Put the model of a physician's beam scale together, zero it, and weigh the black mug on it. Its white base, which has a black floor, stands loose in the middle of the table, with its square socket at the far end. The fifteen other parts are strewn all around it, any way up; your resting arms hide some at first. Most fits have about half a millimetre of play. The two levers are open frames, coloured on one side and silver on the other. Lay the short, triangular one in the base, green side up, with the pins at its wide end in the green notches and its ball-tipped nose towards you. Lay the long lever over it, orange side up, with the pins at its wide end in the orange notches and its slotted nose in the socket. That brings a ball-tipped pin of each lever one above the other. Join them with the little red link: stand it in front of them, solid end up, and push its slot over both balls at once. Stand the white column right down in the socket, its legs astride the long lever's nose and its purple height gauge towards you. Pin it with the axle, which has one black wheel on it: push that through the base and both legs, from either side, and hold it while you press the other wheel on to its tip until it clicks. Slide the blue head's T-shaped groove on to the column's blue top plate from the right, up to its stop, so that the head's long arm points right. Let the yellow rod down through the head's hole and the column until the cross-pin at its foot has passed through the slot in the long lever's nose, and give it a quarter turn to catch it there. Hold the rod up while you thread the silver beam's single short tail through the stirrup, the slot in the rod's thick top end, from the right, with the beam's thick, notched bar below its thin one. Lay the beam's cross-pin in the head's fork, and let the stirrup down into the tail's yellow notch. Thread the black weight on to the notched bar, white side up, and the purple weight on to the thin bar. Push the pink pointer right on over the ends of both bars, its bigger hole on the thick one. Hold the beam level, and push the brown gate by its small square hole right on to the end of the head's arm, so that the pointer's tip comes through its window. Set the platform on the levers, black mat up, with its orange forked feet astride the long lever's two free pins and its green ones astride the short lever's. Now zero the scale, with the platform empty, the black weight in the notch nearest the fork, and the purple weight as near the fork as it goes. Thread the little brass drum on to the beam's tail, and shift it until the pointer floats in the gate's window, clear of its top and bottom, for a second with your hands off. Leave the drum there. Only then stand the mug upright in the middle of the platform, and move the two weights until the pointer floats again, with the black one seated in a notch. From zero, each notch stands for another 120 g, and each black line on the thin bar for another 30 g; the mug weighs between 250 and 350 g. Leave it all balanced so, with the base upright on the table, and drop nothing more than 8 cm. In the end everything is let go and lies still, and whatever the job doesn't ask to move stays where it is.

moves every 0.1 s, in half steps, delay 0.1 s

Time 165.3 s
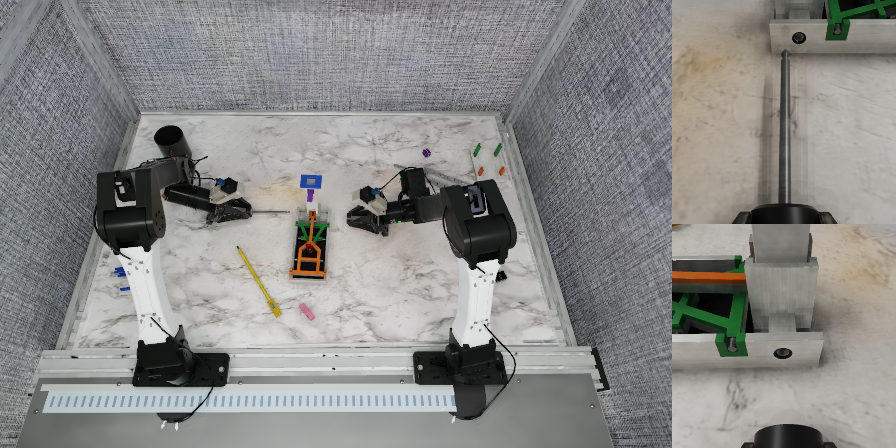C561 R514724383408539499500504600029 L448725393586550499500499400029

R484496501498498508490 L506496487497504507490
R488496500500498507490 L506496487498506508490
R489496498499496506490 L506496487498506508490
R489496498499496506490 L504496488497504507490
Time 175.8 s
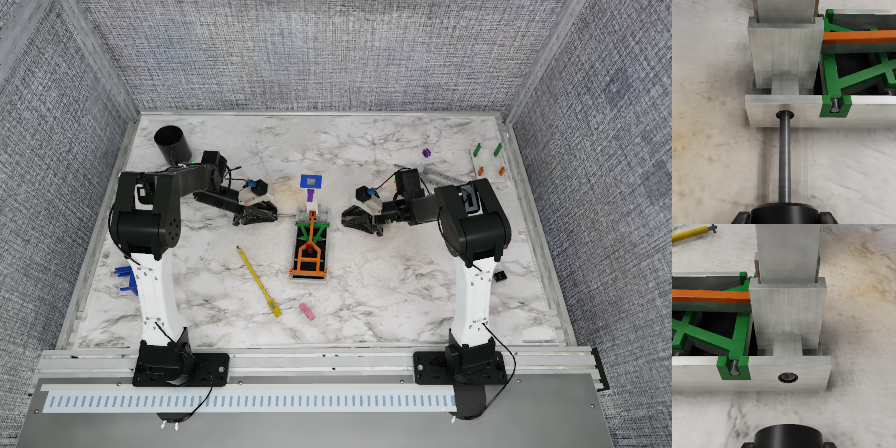C561 R511724383407535497498504600029 L466725390585553496497496400030

L507502503
L508502502
L511500502
L511500502
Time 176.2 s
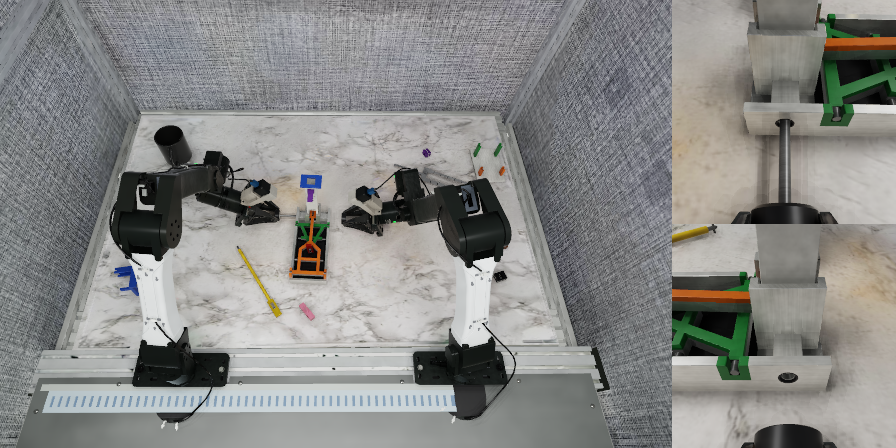C561 R511724383407535497498504600029 L467725390585553496498496400030

L512500504
L511500502502500499500
L508500502
L509500503
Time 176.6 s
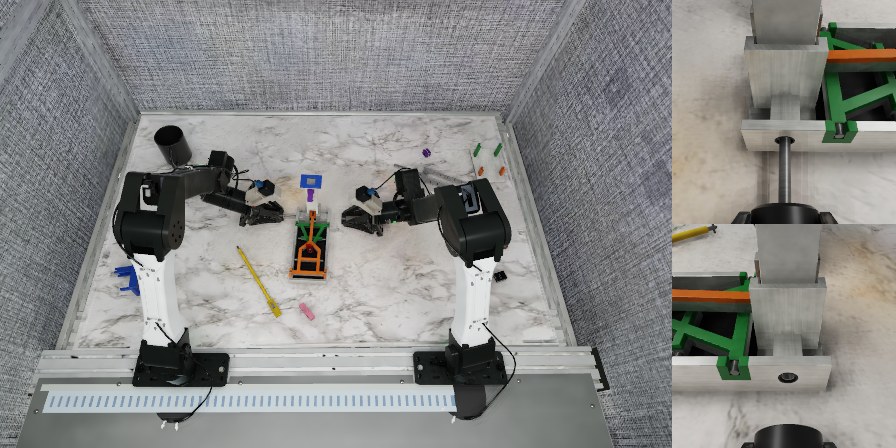C561 R511724383407535497498504600029 L470725390585552495497496400030

L511500502
L507500503
L508500502
L508500502
